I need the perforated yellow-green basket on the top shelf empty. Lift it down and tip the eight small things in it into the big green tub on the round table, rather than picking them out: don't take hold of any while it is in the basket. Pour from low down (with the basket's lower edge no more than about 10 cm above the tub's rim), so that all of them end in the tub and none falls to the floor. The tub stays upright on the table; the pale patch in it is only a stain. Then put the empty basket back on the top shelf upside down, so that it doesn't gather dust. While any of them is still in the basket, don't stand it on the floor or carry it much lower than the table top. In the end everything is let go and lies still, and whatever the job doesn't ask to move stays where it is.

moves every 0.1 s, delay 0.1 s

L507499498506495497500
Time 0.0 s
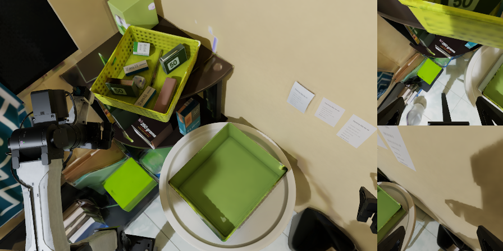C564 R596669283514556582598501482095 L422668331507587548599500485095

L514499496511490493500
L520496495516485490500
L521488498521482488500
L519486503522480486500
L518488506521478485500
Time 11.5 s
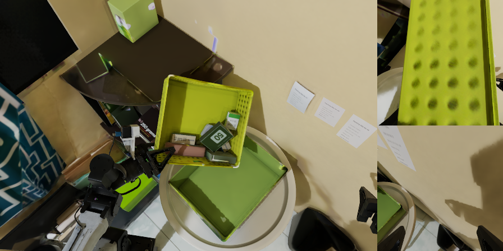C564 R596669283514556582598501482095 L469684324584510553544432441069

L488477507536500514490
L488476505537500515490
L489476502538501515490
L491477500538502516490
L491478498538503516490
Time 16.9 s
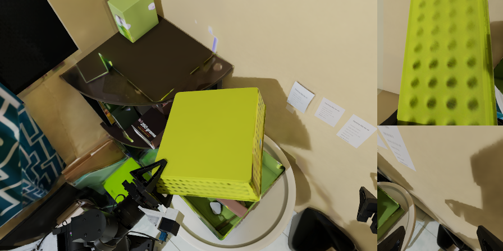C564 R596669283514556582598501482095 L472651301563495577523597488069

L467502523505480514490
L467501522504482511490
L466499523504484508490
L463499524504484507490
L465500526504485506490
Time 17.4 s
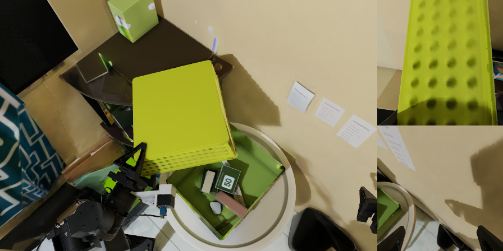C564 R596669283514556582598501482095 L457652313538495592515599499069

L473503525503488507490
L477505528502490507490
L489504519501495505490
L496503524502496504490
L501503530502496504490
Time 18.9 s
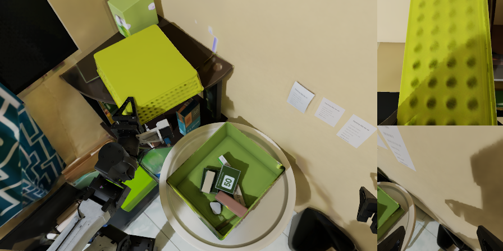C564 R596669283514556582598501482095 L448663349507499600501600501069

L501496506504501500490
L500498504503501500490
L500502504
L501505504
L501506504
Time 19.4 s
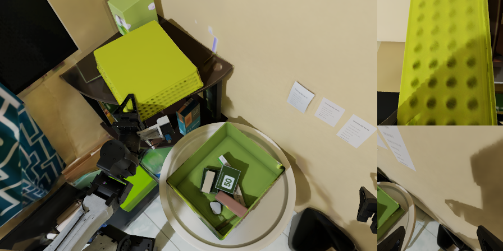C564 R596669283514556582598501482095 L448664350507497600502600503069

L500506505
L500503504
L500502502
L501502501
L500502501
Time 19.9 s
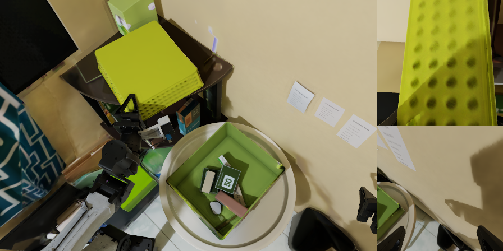C564 R596669283514556582598501482095 L448665351507496600502600504069

hold
hold
hold
hold
hold
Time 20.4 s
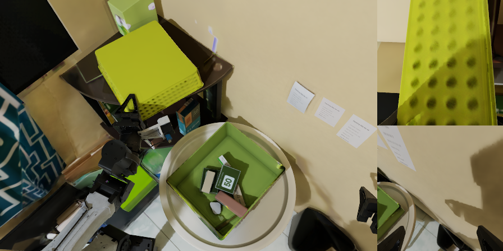C564 R596669283514556582598501482095 L448665351508496600501600504069

L501504500
L501507500
L500506500500500500526
L500505500499500500526
L501505500498500500519
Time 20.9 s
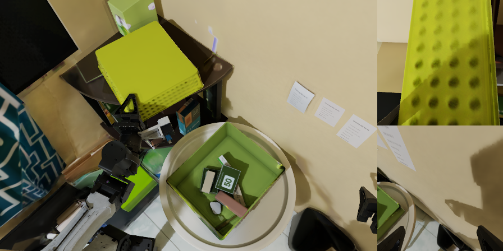C564 R596669283514556582598501482095 L448664351508492599502600508093

L501510501496500501500
L500512501495500501500
L500513501495500501500
L509513499495502502500
L516512497495505502500
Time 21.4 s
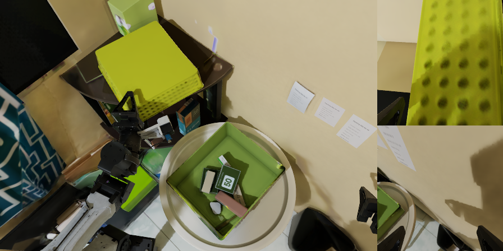C564 R596669283514556582598501482095 L448664351508492599503600508093

L528511492496508501500
L537510489496511501500
L542508485497513501500
L541508484497513501500
L532505477497511501500
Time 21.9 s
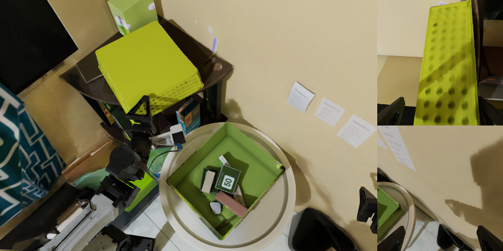C564 R596669283514556582598501482095 L462665346524493597503600506093

L523502473497509501500
L514499472497506501500
L506500482498503501500
L500495479497501502500
L496489473496500503500
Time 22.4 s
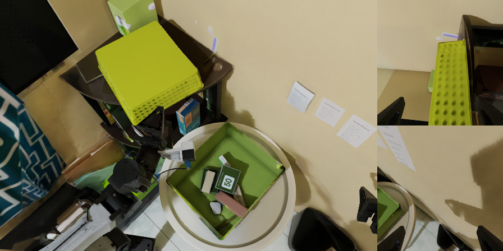C564 R596669283514556582598501482095 L470662337535493594504600506093

L496488476497500502500
L495489487
L495499499498497502500
L497503502497497503500
L498502501498498502500
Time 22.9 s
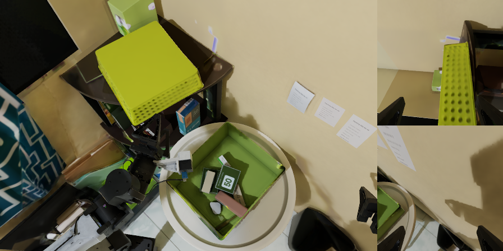C564 R596669283514556582598501482095 L469659330536493593504600505093

L498498500
L499496500
L500496500
L500496500
L500497500
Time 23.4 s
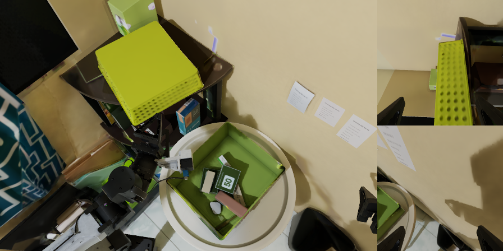C564 R596669283514556582598501482095 L469660331535496594502600503093

hold
hold
hold
hold
hold
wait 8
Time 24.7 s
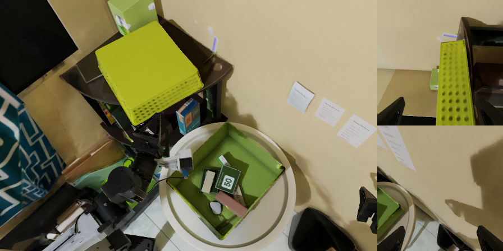C564 R596669283514556582598501482095 L469659330535495594503600504093

done
